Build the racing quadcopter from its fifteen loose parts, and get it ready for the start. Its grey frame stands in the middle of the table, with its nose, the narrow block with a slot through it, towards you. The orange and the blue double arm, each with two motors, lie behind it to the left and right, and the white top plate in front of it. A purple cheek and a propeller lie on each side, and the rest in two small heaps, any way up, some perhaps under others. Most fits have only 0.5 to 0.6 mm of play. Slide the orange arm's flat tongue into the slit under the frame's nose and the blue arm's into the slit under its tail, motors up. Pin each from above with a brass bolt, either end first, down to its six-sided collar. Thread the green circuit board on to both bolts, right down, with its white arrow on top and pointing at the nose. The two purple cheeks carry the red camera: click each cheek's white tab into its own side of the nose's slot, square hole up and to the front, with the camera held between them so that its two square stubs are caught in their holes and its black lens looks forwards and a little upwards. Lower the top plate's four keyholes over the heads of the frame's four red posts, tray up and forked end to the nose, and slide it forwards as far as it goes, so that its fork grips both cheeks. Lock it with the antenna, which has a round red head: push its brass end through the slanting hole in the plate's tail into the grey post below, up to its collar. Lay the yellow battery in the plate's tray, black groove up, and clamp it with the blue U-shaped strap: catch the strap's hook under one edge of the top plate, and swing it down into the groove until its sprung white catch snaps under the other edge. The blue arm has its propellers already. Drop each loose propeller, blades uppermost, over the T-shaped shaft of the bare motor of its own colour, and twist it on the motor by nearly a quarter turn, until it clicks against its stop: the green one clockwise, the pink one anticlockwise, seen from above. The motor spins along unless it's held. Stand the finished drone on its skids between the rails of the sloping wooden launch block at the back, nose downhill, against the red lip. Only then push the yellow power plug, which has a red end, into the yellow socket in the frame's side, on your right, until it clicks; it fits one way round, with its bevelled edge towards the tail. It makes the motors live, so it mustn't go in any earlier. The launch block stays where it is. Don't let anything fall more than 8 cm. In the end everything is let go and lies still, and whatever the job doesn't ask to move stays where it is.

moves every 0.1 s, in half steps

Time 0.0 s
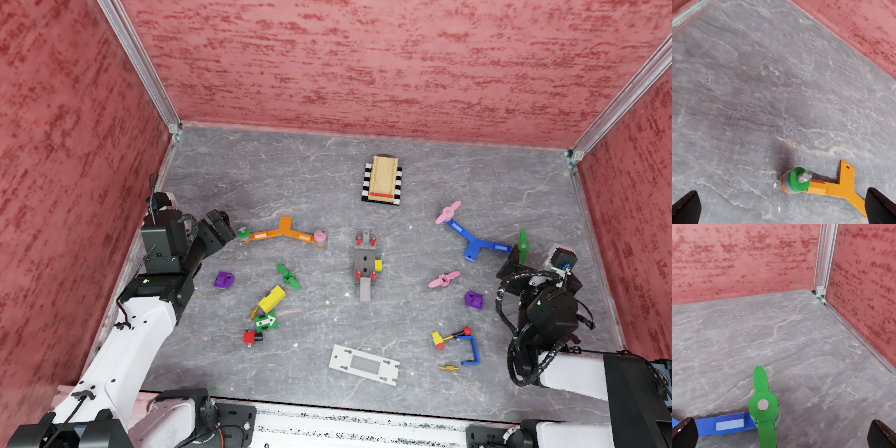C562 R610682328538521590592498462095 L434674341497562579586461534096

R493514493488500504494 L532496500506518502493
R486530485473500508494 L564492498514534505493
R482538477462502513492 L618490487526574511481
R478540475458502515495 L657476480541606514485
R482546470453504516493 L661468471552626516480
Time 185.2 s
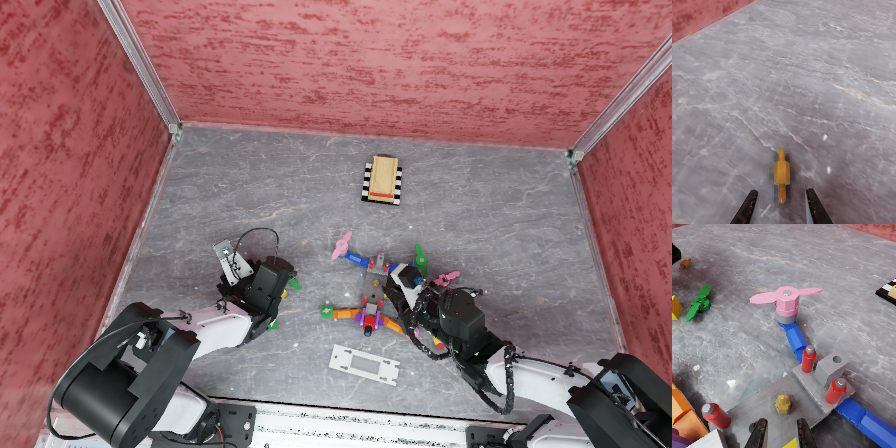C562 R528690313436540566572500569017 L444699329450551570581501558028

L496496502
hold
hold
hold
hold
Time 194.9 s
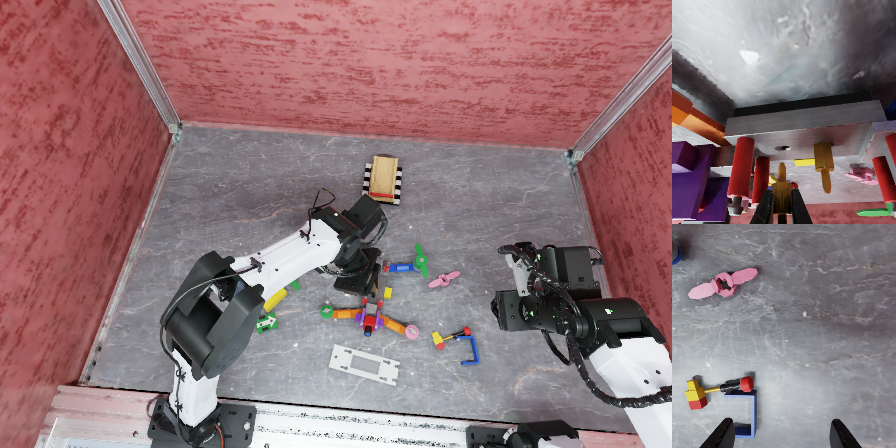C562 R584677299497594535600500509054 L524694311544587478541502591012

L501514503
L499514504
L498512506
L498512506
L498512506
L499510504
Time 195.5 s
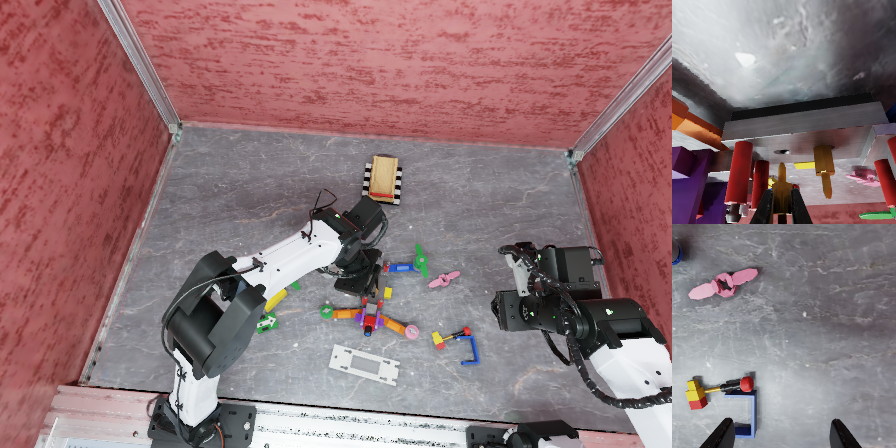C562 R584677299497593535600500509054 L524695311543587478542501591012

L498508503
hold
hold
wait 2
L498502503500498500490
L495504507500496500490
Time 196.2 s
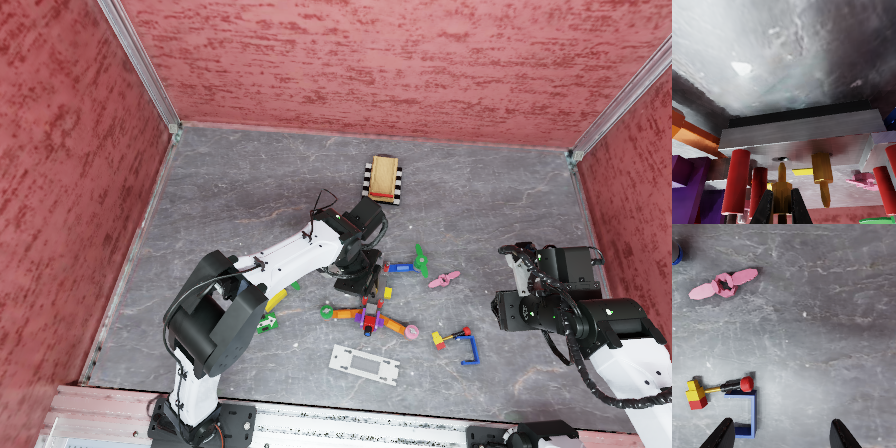C562 R584677299497593536600500509054 L524696312543588479542501591012

L498506503
L503508502
L506510502
L505512503
L502514501
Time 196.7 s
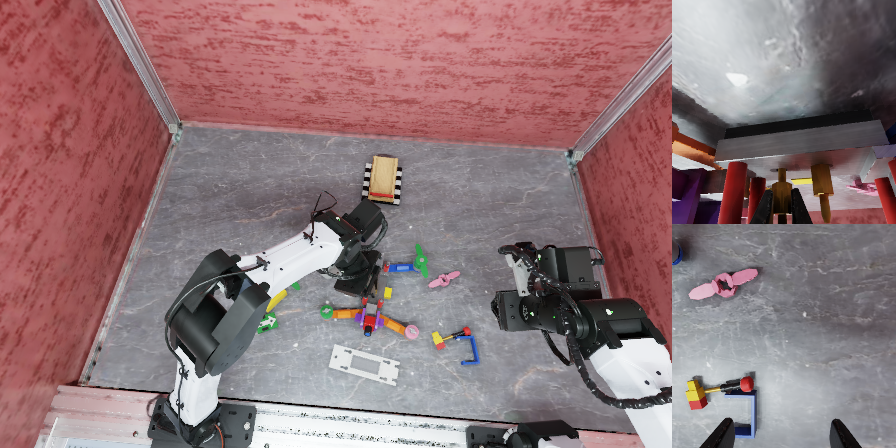C562 R584677299497593536600500509054 L524698312543588480542500591012

L501514498
L501510498
L501506498
hold
hold
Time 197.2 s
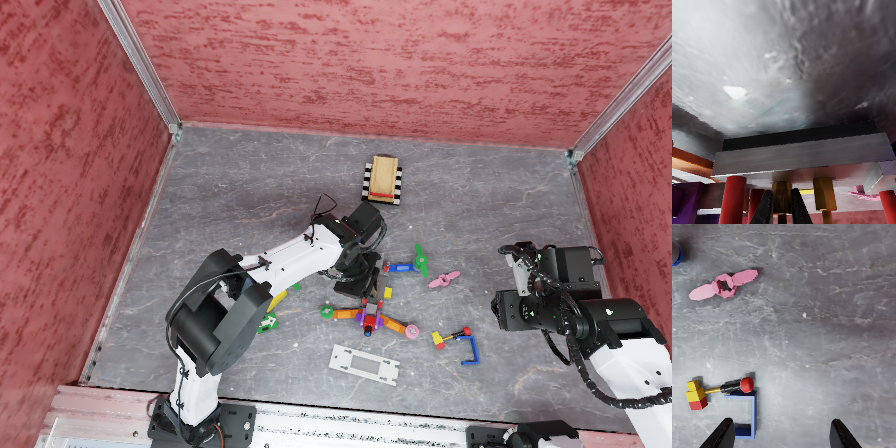C562 R584677300497593536600500509054 L524699312543588480542500591011

hold
L500500500499498502514
L500500500499500502507
L500500500499500502505
hold
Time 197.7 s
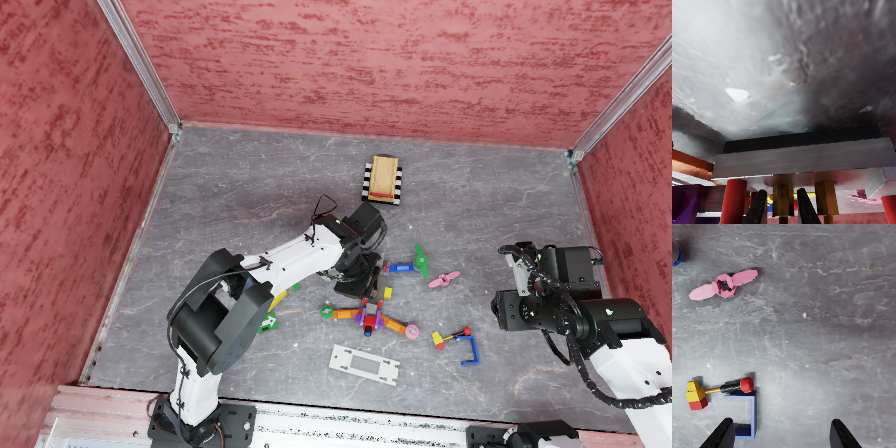C562 R584677300497593536600500509054 L524700312543588480541501591018

L502496501
L502494501
L502494501
L493476503
L485460504499500502500
L474444502501506503500
L466430496503512502500
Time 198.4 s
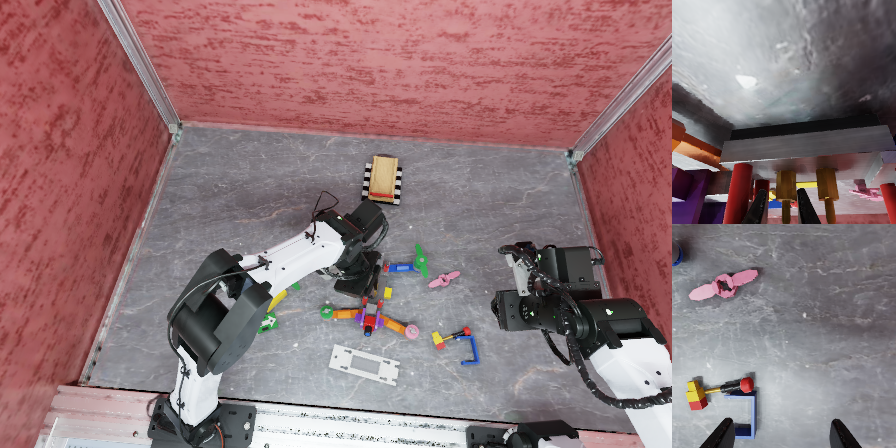C562 R584677300497593536600500509054 L523697311541589478543503590018

L430430493516532509507
L398426493530552513507
L358440487542572524520
L330460479549588534516
L320486472550596540524
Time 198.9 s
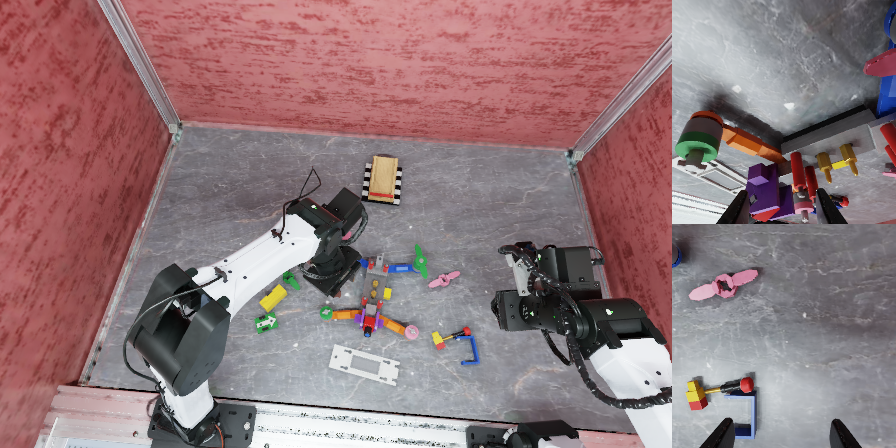C562 R584677299497593536600500509054 L504688310525596486570493571043

L321504471551600543516
L334518465541586536516
L342526461536572530508
L367532471526546518500
L387536480521528512500
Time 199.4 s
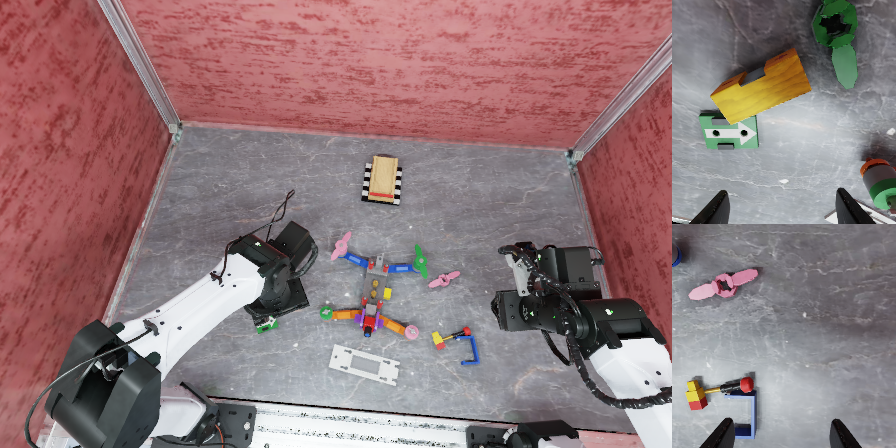C562 R584677299497593536600500509054 L473693299502600496593500537062

L422538490513516509500
L445538491507510507500
L472524498507508505500
L485510504507506500500
L492500509508504498500
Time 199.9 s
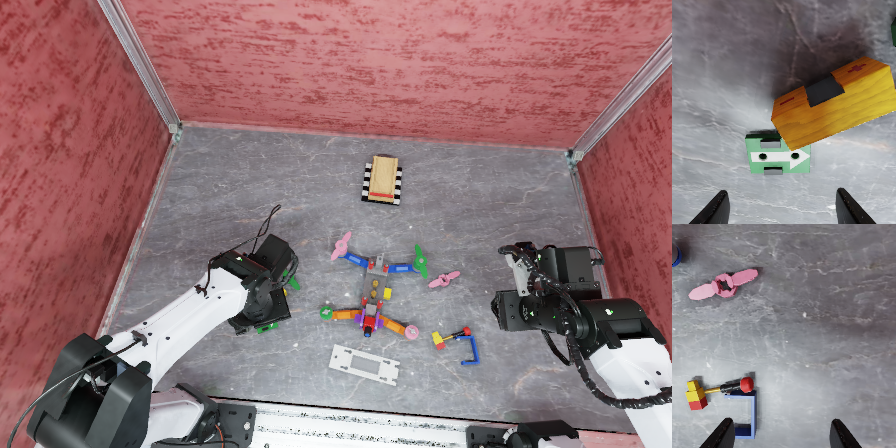C562 R584677299497593536600500509054 L465699297499600497594502533062

L491498506507504500500
L491498503507502500500
L491498503504502501500
L491498503
L493500503
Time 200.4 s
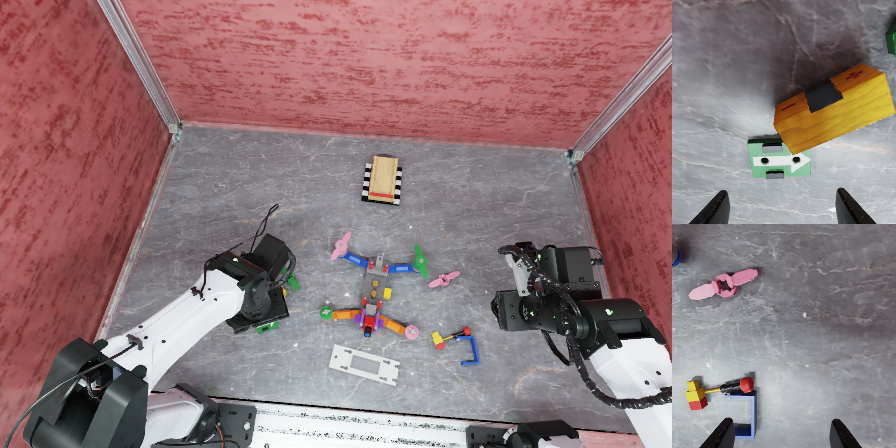C562 R584677299497593536600500509054 L464698298499600499595501532062

hold
hold
hold
hold
L503512499501496498500
L507524497501494498500
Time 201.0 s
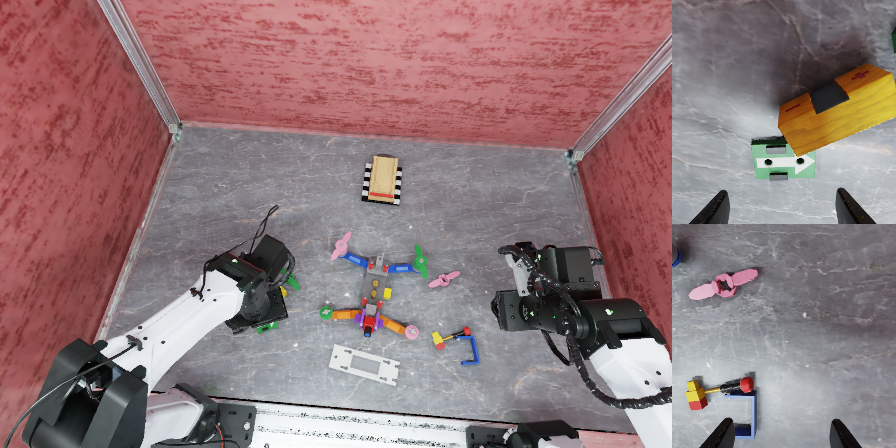C562 R584677299497593536600500509054 L464699297498600500595502532062

L506530495501492498500
L507528497500492500500
L507518500500492500500
L508512503
L506516502
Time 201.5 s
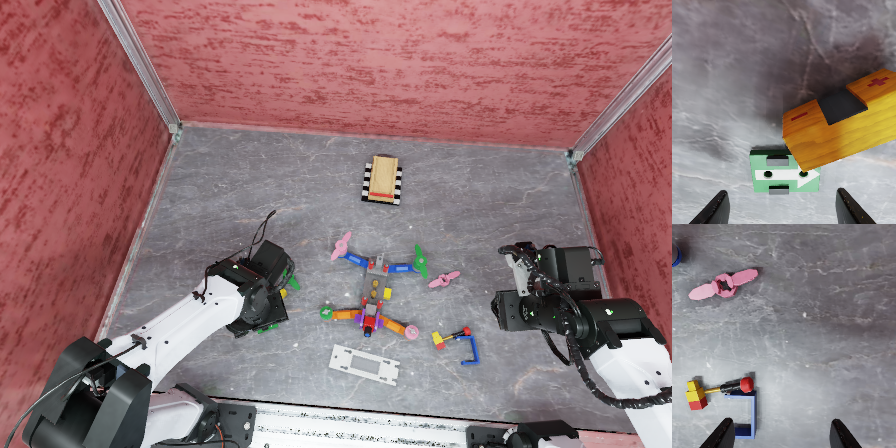C562 R584677299497593536600500509054 L464702297499600501594500535062

L506522502500498500500
L507526500
L506526499
L504526498497498501500
L505524496
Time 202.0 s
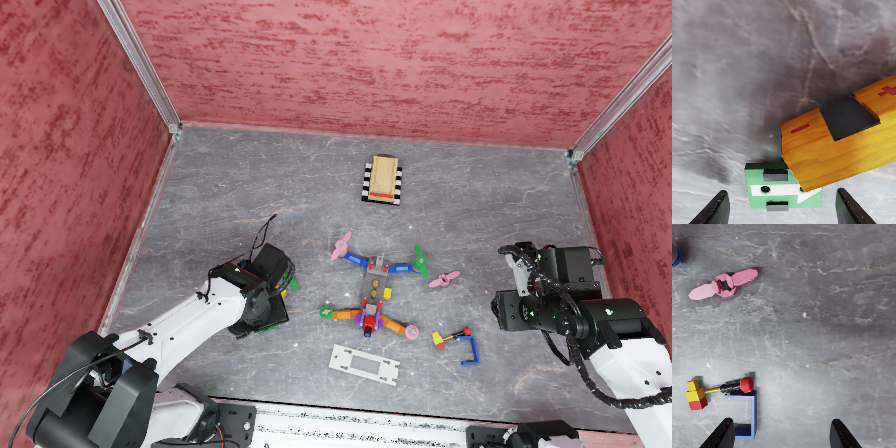C562 R584677299497593536600500509054 L464705297499600502594500535062

L503518495
L504512498
L504510498
L504510498
L504510498
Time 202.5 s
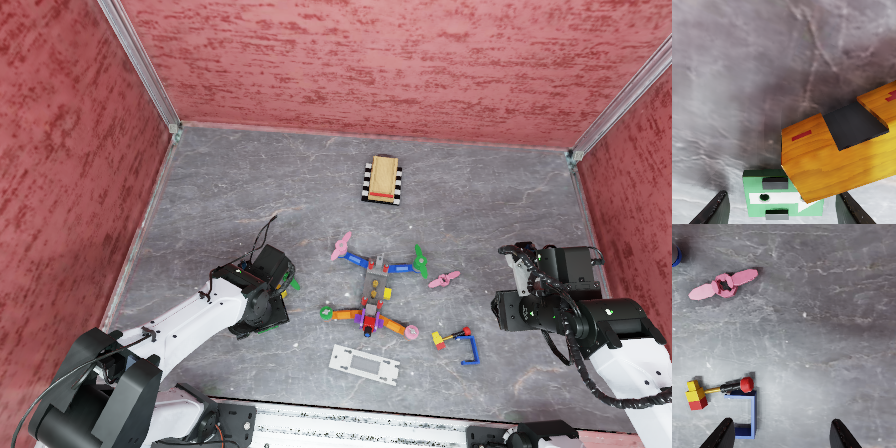C562 R584677299497593536600500509054 L464707297499600501594500535062

L503508495
L504504498
hold
hold
hold
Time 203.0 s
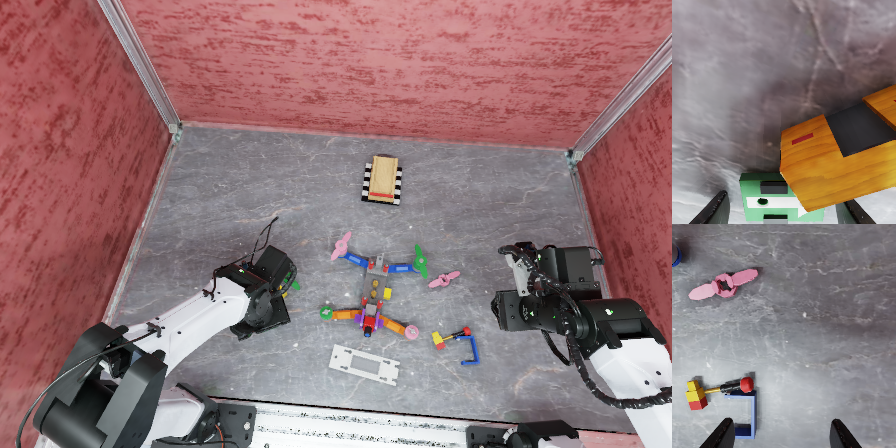C562 R584677299497593536600500509054 L464707297499600500593501536062

L501500498497500501471
L501498498499500502471
L500498500499500502484
L500498500499500502489
L500498500500502500489
L500498500500502500489
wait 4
L496478492496502502490
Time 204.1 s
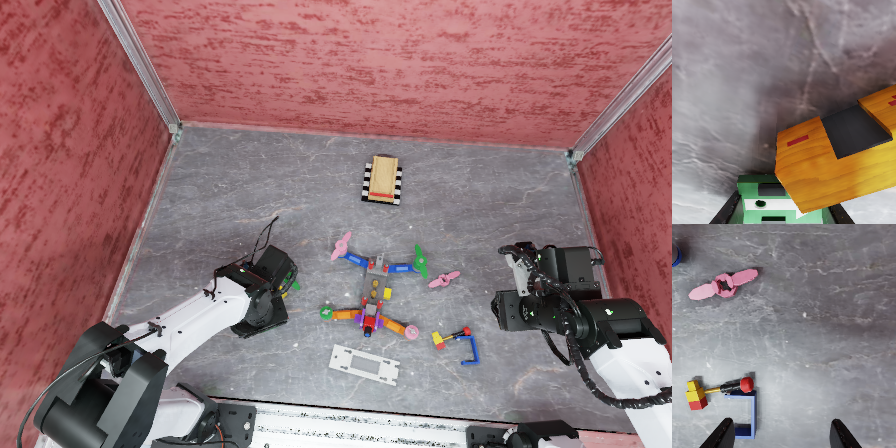C562 R584677299497593536600500509054 L464707297499600500593501536045

L490456483492502504490
L504426488492524504490
L516404494494544501490
L538412505498568499490
L548432509498580499490
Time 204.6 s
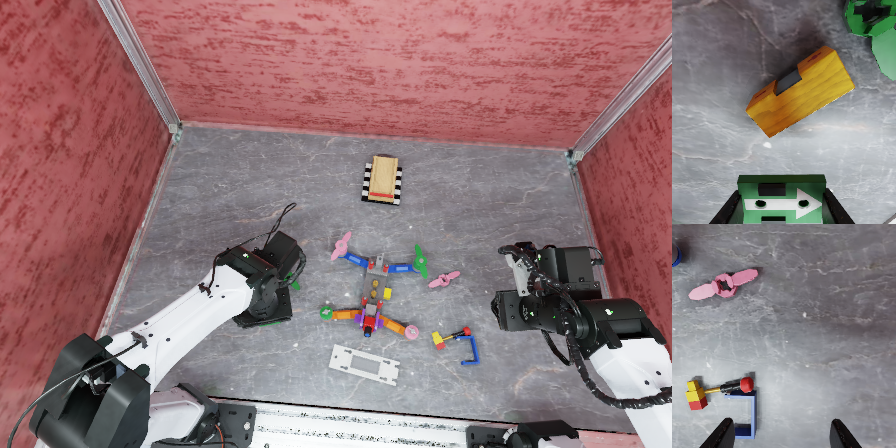C562 R584677299497593536600500509054 L469694298498600499599503515045

L553450508498588499490
L556460514497590501490
L555468516498590499490
L553472518498588499490
L552478516499588497490
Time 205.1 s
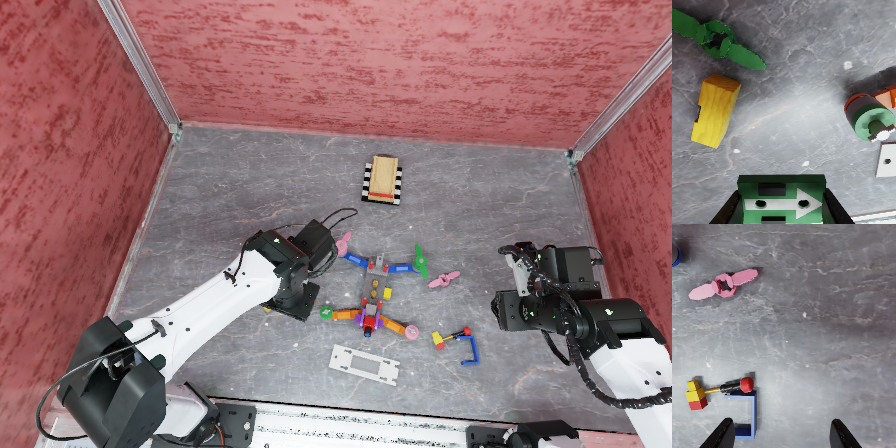C562 R584677299497593536600500509054 L481687301497600499592502461045

L552480519499588497490
L569478523501614496490
L585476528501638496490
L599478532501650496490
L602482532499650497490
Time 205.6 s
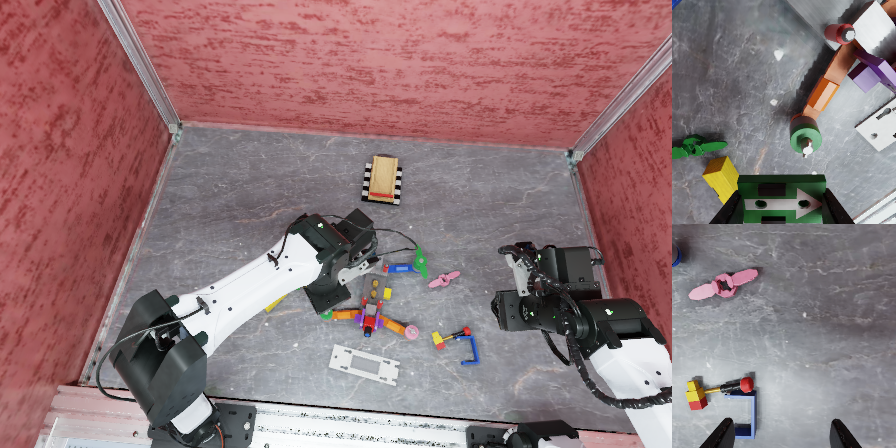C562 R584677299497593536600500509054 L498683306498600500541501409045

L612492539501630496490
L620498544505610493490
L621516547507580490490
L619530546508556488490
L574540527503534495490
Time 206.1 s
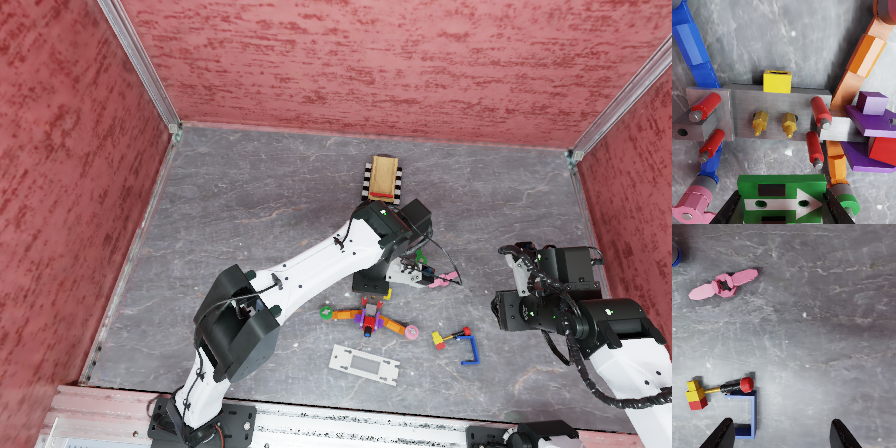C562 R584677299497593536600500509054 L522686314501600502485502401045

L538542512501518498490
L512524504498510499490
L505508506
L504506505
L505506506
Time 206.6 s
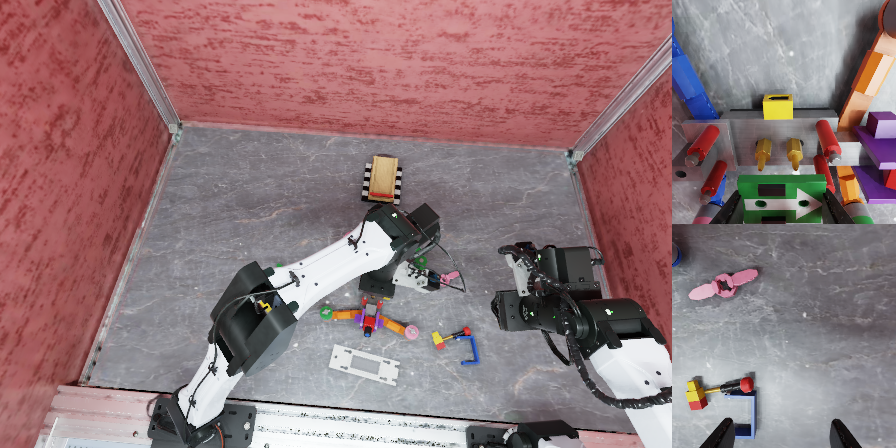C562 R584677299497593536600500509054 L524690314500600501479501402045

L505506506
L505506506
L504506505
L505504503
L504502501
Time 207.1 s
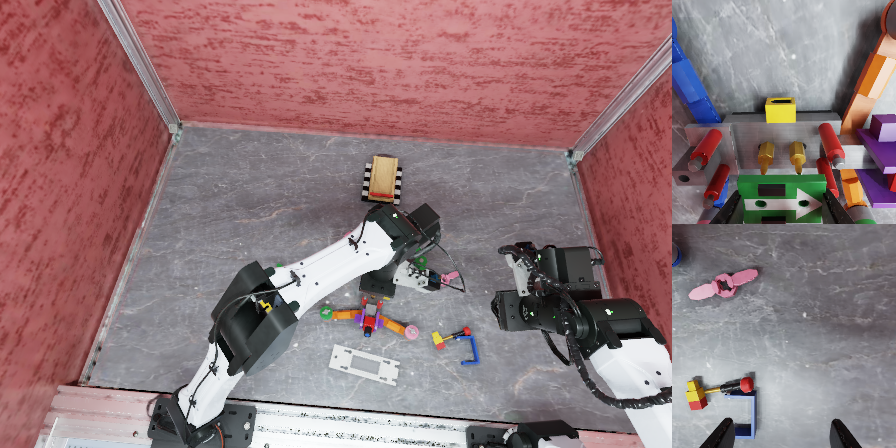C562 R584677299497593536600500509054 L524690314501600501478502403045

hold
hold
hold
hold
hold
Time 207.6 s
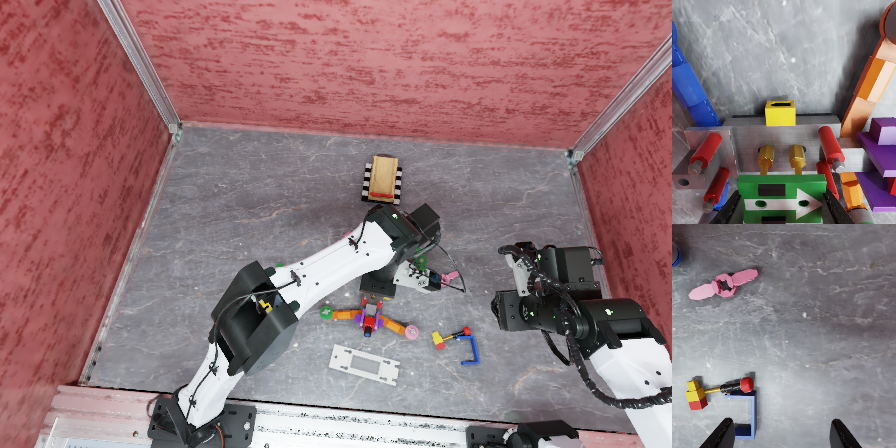C562 R584677299497593536600500509054 L525690314501600501478501403045

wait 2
L498506503500498500490
L497510505498496499490
L495512507
L495512507
L496514509499494497490
L497510508499494497490
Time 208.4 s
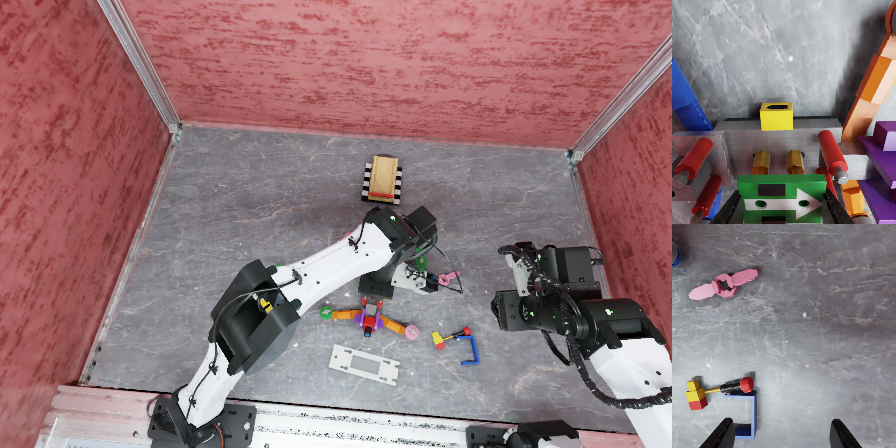C562 R584677299497593536600500509054 L524693314501600500478500402045

L499504509
L502498508
L500498507
L498498506
L498498506
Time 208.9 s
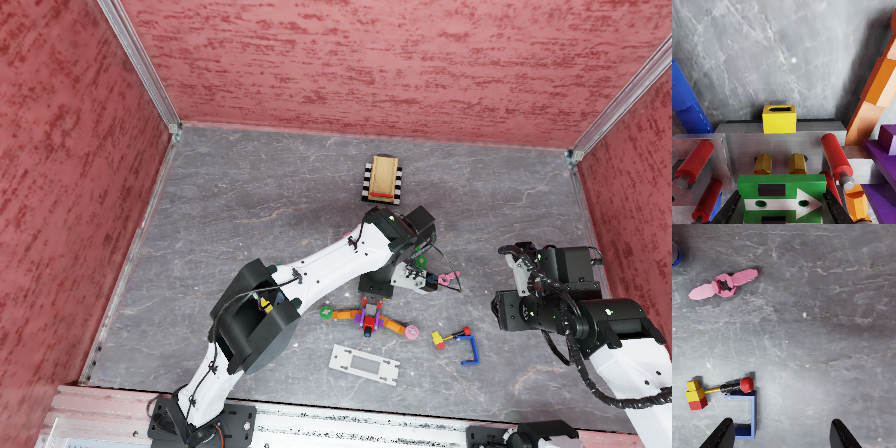C562 R584677299497593536600500509054 L524694314502600500479500402045

L499498504
hold
hold
hold
L504500498
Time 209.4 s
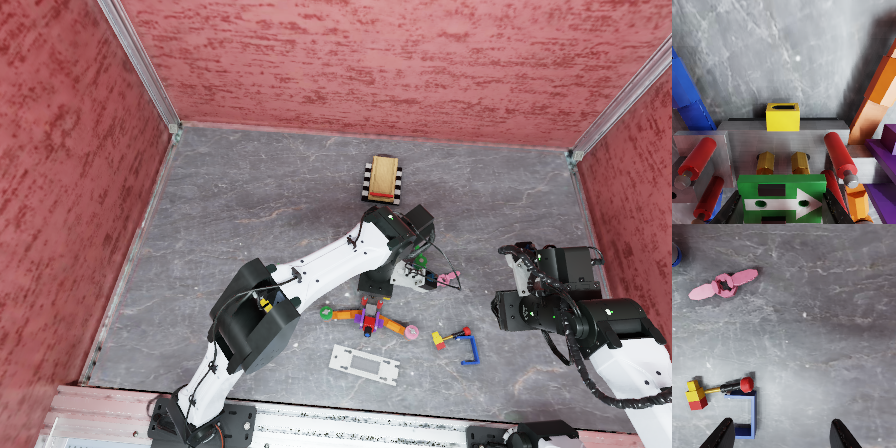C562 R584677299497593536600500509054 L524694315502600500480500402045

L508502496500502500490
L509506497
L511512498
L510514500501502498490
L509516501
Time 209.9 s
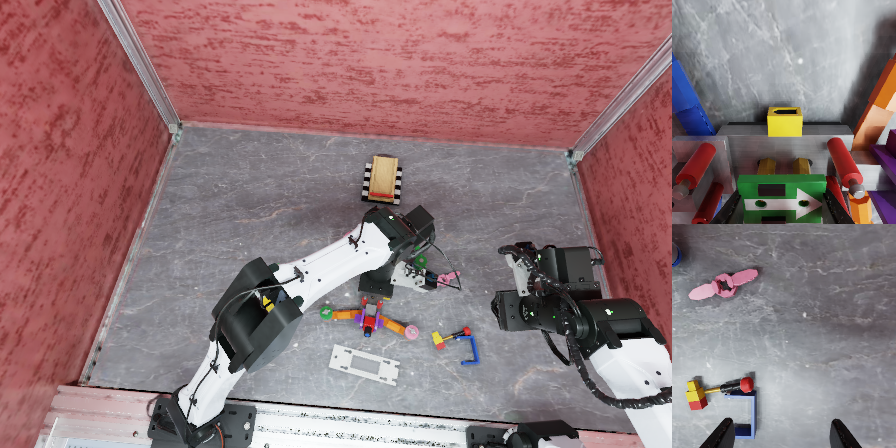C562 R584677299497593536600500509054 L524695315503600500480500402045

L506516499
L503520495500502500490
L503514495
L503508495
L503506495
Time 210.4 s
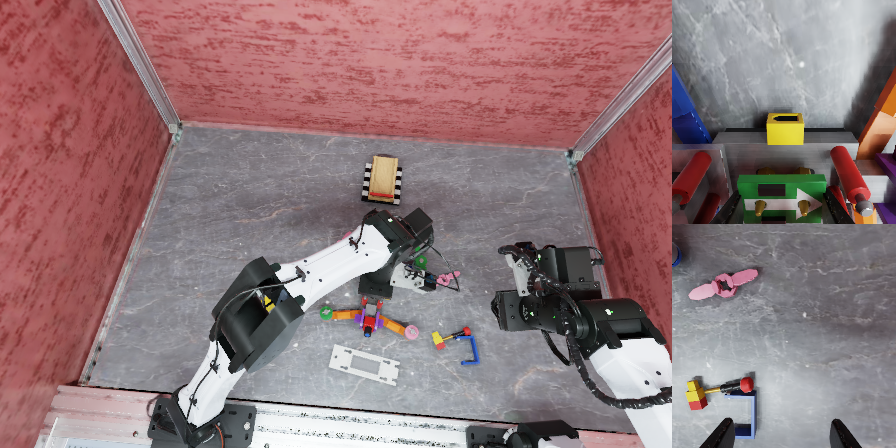C562 R584677299497593536600500509054 L524697315503600500480500402045

L503506495
L503504495
L502504497
L502504497
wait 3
R505486479497498501500 L500502500499502502514
R509474455493496500500 L500502500499502502505
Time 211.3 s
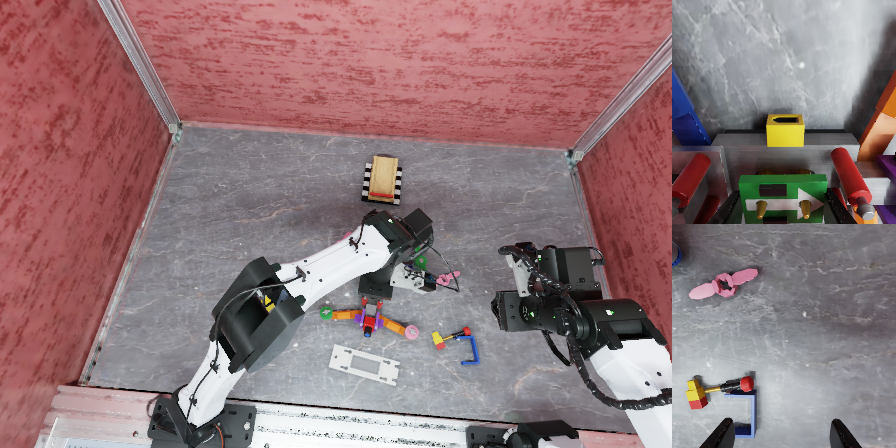C562 R585676298497593535600500509054 L525697315504600500480501402051

R471464429496470499500
R432460412499444497500 L497500498499500502495
R380474417502408497505 L492482497499500502500
R352496422502386497505 L488466496498498503500
R340524435499384497506 L488450496
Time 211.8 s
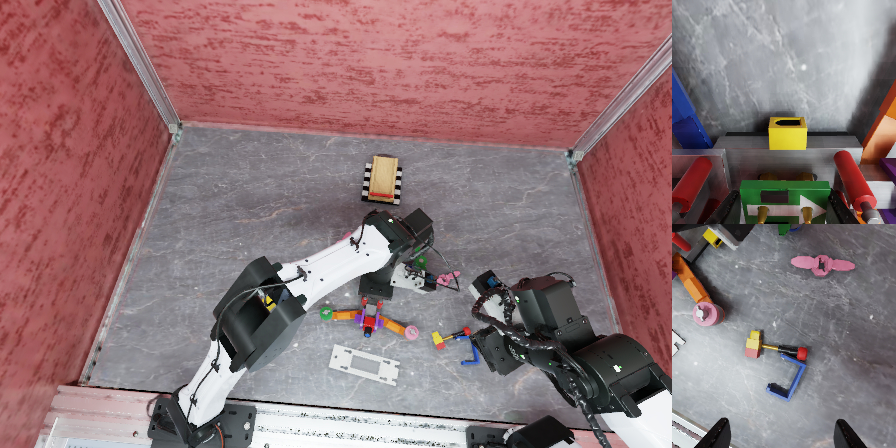C562 R566671284481592535584496555059 L525697315503600499480500402049

R337540443498386499500 L488434496
R335554456500402500500 L496436502501498498500
R332558469501416503500 L501440506503500495500
R341568477501436503500 L502454504
R352570485499450504500 L501464503
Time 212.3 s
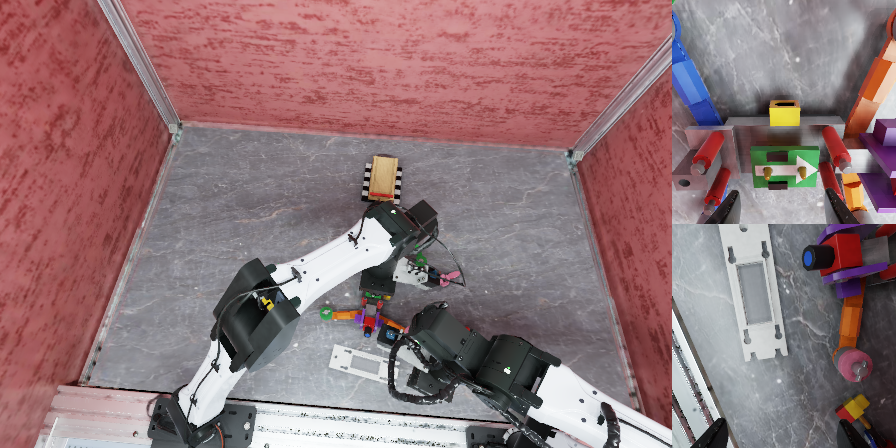C562 R536684272472595514536497593061 L524691315502600499480499402049

R385570498498468503500 L501470503
R409566508496480502500 L501472503
R440546517498490503500 L502472504503500495500
R457532519498496503500 L502472504503500495500
R470510516499496504500 L504472505503500495500
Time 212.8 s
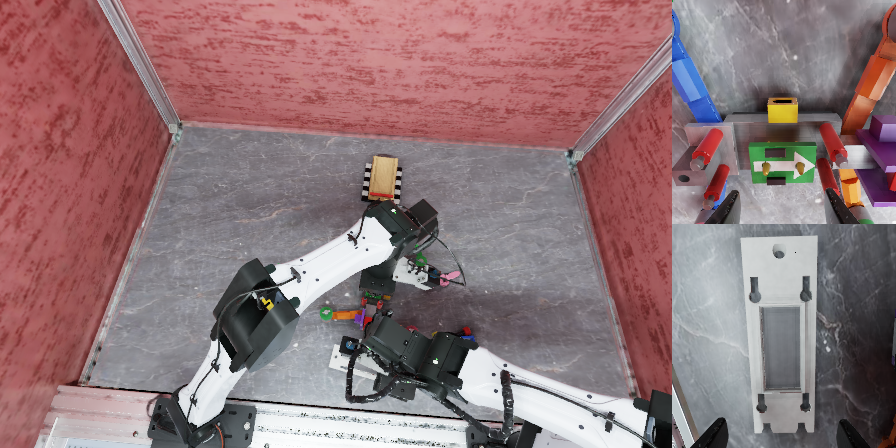C562 R525698272475597508527499596061 L524690315502600498480499402049

R475498512501496506500 L503476502503500495500
R480494508501496506500 L502482501
R484494506 L500486500
R487494505 L500488500
R488496504 L500494500
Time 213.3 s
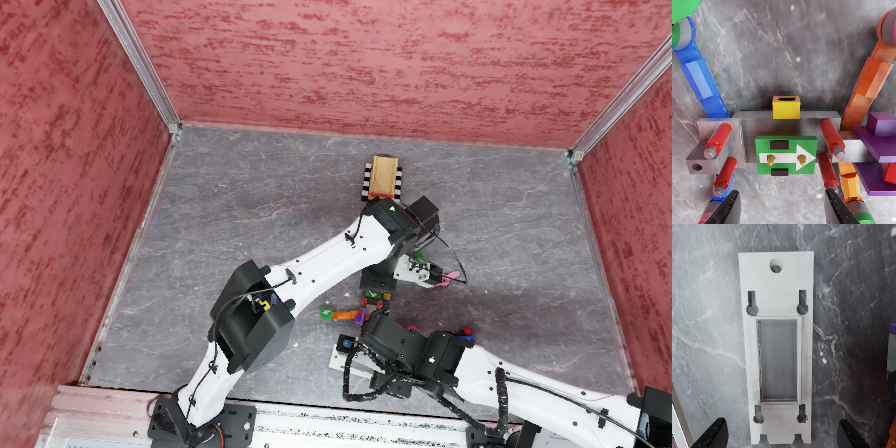C562 R524698273474596509527498596061 L525687315504600500480501402049

R489496502
R493498500
L500504500
hold
hold
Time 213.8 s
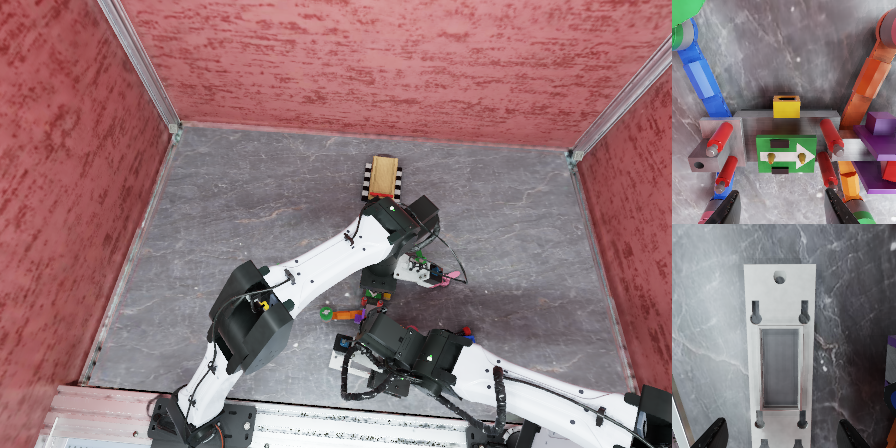C562 R522697274473596508525499597061 L525687315504600500480501402049

hold
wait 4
R499514497494502484500
R495524497490502466500
R486532500489502460494
R488530499492502463494
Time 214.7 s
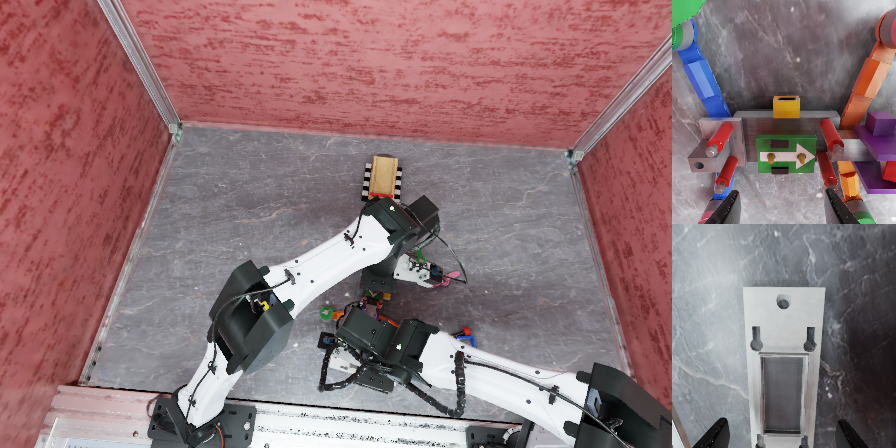C562 R517700274483598503524501597058 L525687315504600500480501402049

R499524497496504468500
R511516498498504474500
R514514497499504480500
R516514499500504486500
R510516500501504488500
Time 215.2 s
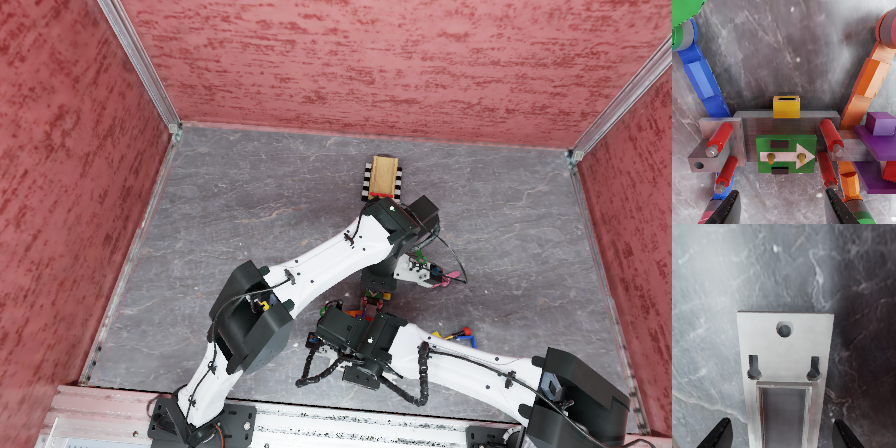C562 R515703275492600501524501597056 L525687315504600500480501402049

R510512500501504488500
R512514496502504490500
R518514495501504488500
R523518492501502488500
R523518494501502488500
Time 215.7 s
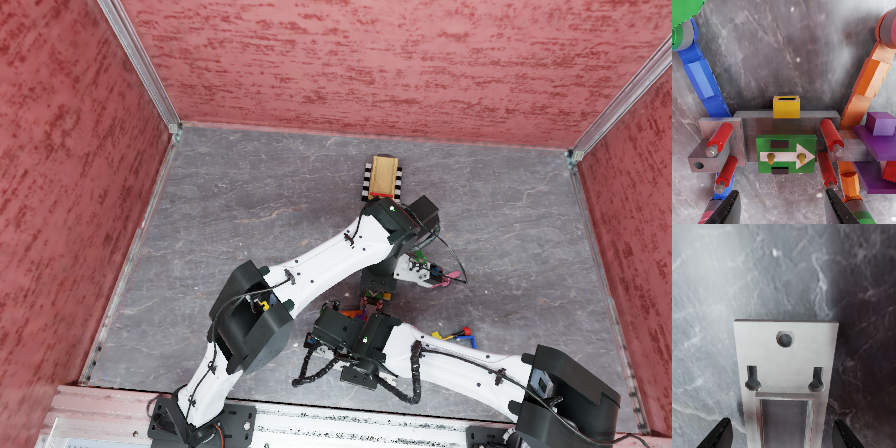C562 R514705275493600500524501597056 L525687315504600500480501402049

R523516494501502488500
R523514494500502490500
R522514493500502490500
R521512495501502491500
R521512495500502490500
R521512495500502490500
R516510494500502493500
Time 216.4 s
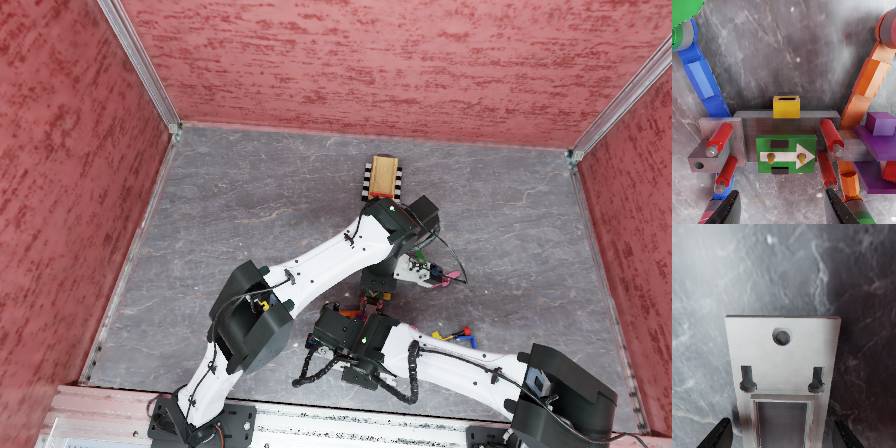C562 R515706275495600500524501597056 L525687315504600500480501402049

R513506495
R509502497
R506500499
R501496503
R498496503
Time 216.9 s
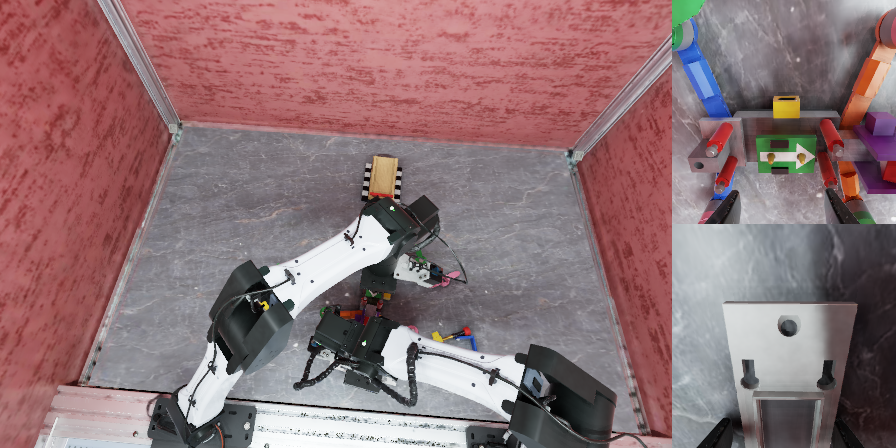C562 R517707274497600500525500597056 L525687315504600500480501402049

R498496503
R497496501
R497496501
R497496501
R499496502
R499496502
R497496501
R497496501500500500478
R497496501500500500478
R498496503500500500488
R496496502502500501488
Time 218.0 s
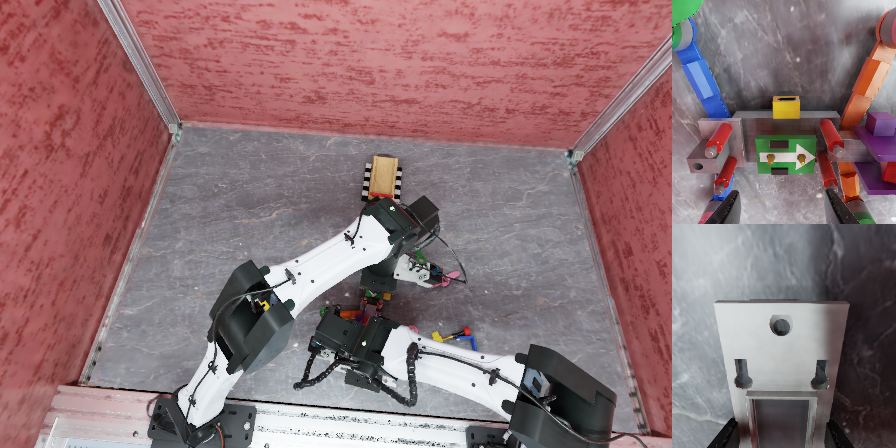C562 R517707274498600500525500597048 L525687315504600500480501402049

R496496502502500501488
R496496502
R496498502
R496498502
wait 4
L482486497497480501500
L466472493493460503500
L436470487485414507508
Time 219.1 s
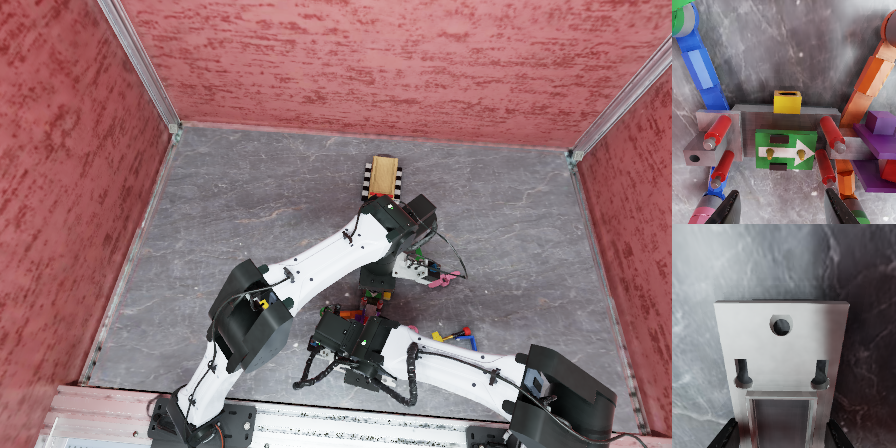C562 R516707274498600500525500597048 L523687315502600498490498400051

L413468481479374510508
L416470478479370510510
L432466482484380506505
R508480496497500498490 L451472483487394505500
R516460491496500495490 L458478480485402504500
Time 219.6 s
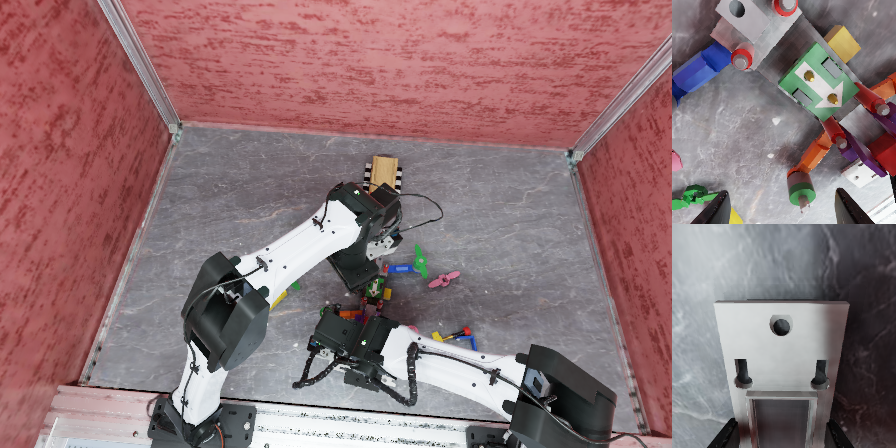C562 R516706274498600500525500597048 L509686314501599487557488419061

R532428486492504487490 L445484484481384506505
R550404481489510480490 L433486488477364508505
R552372499491538482490 L426488495478348511508
R552356516494564481490 L428488499478342511505
R543358554498602489490 L425494499478348511508
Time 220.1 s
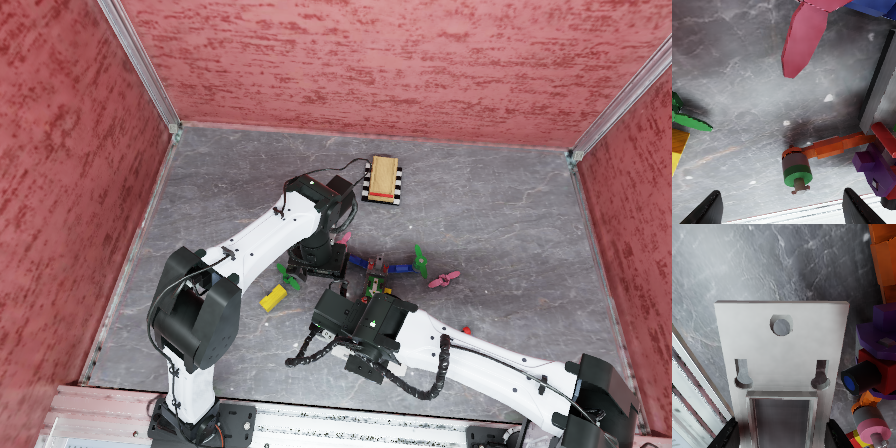C562 R518684278500600499543501590048 L494688314509596475599488491071

R536372578500628493490 L421500499479354510505
R536410588497646493490 L413508498484374509500
R532448590493654493490 L409514498488392506500
R520492601491646499490 L410522496491416506500
R506512618494634505490 L411530494494434505500
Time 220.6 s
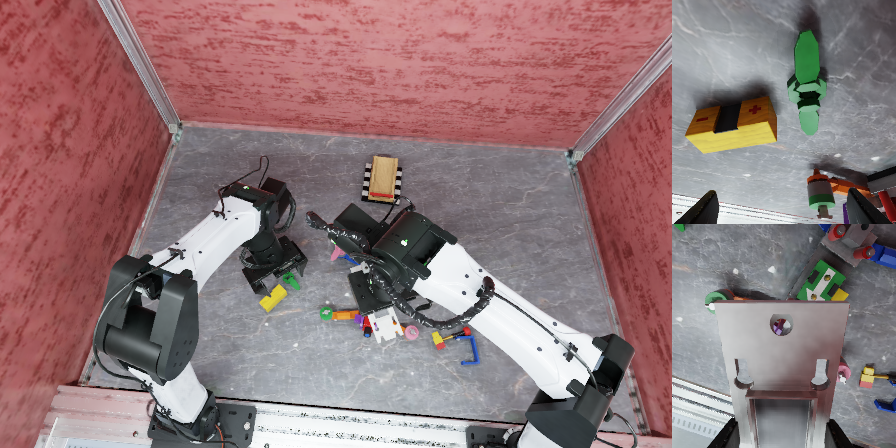C562 R519665301495600505597503525048 L474693314521594475580498560075

R503548629500606507490 L436532487493458503500
R503578633502584508490 L460530480493476503500
R511608586496552499490 L487514484497488501500
R513622548492530494490 L498502489
R512604511490514493490 L501496488
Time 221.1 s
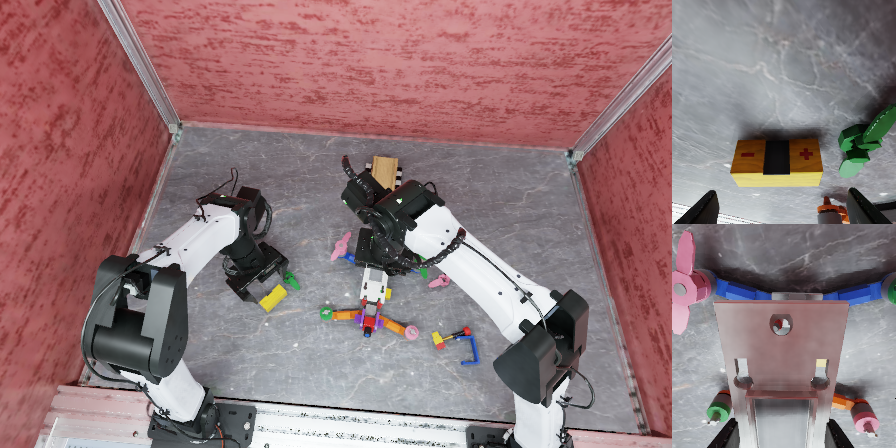C562 R523678319497600505598504481048 L466698313523594475571501571075

R513586495488506492490 L502494487
R506558499493504495490 L500494486
R502540501 L500494486
R502532501 L499494487
R503530499 L501492491
